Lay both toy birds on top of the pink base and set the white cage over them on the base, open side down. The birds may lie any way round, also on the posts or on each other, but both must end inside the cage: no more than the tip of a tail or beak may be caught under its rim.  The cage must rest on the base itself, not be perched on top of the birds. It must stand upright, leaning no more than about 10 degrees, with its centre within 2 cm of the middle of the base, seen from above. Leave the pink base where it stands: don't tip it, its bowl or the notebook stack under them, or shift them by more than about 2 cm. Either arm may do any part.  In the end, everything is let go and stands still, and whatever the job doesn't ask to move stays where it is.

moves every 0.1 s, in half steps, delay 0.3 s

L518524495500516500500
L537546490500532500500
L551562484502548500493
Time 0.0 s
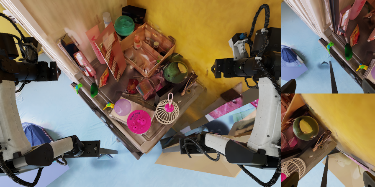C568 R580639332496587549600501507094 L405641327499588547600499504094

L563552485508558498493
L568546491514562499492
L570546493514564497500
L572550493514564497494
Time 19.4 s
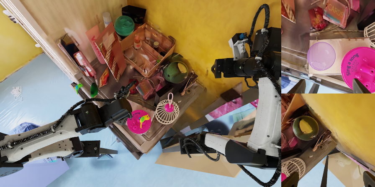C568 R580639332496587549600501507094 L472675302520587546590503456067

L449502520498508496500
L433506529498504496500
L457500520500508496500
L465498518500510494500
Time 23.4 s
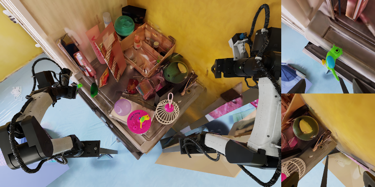C568 R580639332496587549600501507094 L403703337509586551598502479067

L510496506506508492500
L508496506506508492500
L508496506506508492500
L510496506506508492500
L508498506506508492500
L508496506506508492500
L510496506506508492500
L510498506506508492500
L510498506504506492500
L510498506504506492500
L510496504504508492500
L510496504504508492500
L510496506504506492500
L510498506504506492500
L510498504504508492500
L508496506504506492500
L508496506504506492500
L510498504504508492500
L513514513504508492500
L517528517504510492500
L519536519504510492500
L517524517506510492500
L517514523510510492500
L517510525510508494500
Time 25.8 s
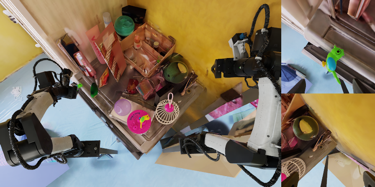C568 R580639332496587549600501507094 L403706337509586550598502479067

L519514523508508492500
L519514519506508492500
L517510515506506492500
L517508515506506492500
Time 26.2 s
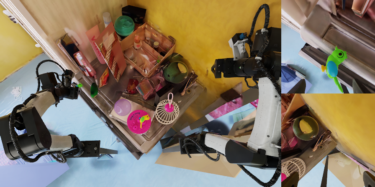C568 R580639332496587549600501507094 L403711339510586550597502478067

L517510515506506492500
L515512515506506492500
L515510513504506492460
L516504511504506492460
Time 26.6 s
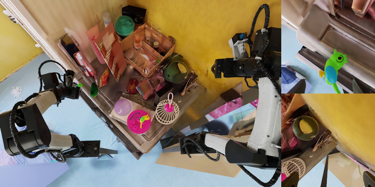C568 R580639332496587549600501507094 L403712340510586551597503477067

L516498511504506492460
L516498509504504492470
L516498509504504492471
L516498509504504492471
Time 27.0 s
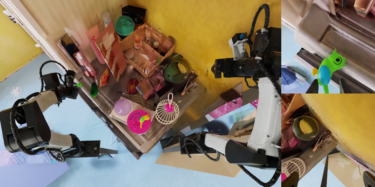C568 R580639332496587549600501507094 L403714340510586551597503477030

L514500507504504492471
L514500507504506492490
L514500505502506492490
L514500505502506492490
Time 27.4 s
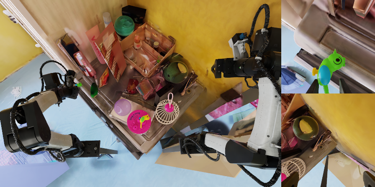C568 R580639332496587549600501507094 L403714341510585551597503477029

L514498505502506492490
L514498505502506492490
L514498505502506492490
L514498505502506492490
L514498505502506492490
L512498505502504494490
L508498504
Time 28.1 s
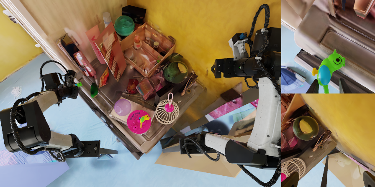C568 R580639332496587549600501507094 L404714341510585552597502477029

L506498502
L504500502
hold
hold
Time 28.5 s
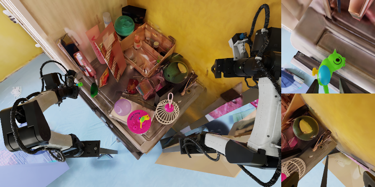C568 R580639332496587549600501507094 L405714341513585552597500476029

L502498502502502498535
L502500502502502498535
L502500502500500500528
hold
hold
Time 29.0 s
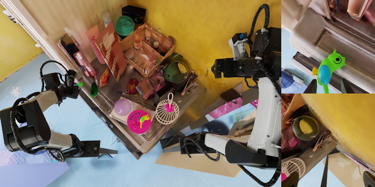C568 R580639332496587549600501507094 L405714341514584552597500475048

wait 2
L498498506502512500500
L499498512504522500500
L499498516506526498500
L499494520506532500500
L497494518506536500500
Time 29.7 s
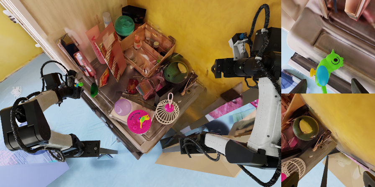C568 R580639332496587549600501507094 L406714341515584552596499473063

L495494514504534500500
L498496504502524498500
L500496496500516498500
L500496492500510498500
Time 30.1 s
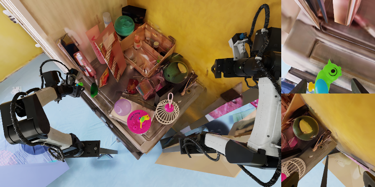C568 R580639332496587549600501507094 L406714345524582552591500458063

L498496494498506498500
L496496494
L494498494
L494496494
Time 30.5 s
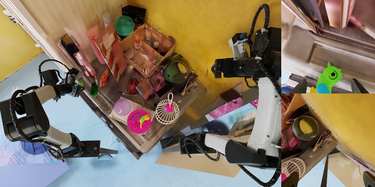C568 R580639332496587549600501507094 L407714346526582551588500453063

L494496494
L494496494
L494496496
L494496496
L494496496
L496498498
L496496498
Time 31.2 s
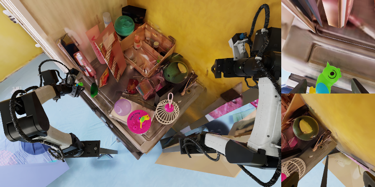C568 R580639332496587549600501507094 L407714345527582551588500453063

L496496498
L496496498
L494496498
L496498498
L496498498
L498498500
L496498500
